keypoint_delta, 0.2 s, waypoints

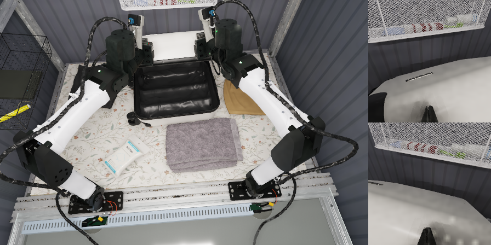R 46 500 631, -42 25 87, 90 -1 44, 0. L -132 501 605, 22 25 94, 97 -1 -23, 0. Camera 878, -1 86 50, 100 1 0

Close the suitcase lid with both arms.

R504521465509525495510525494 L503519467493530491493529490
